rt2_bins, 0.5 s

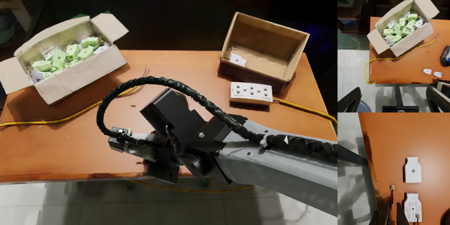R 202 37 37, 11 49 -87, 98 -22 1, 12. L 274 277 302, 45 0 -89, 2 -100 1, 93. Camera 54 5 553, 45 -3 -89, -3 -100 2

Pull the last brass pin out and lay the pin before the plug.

0 141 104 129 127 129 128 222 128 128 128 128 128 128 0
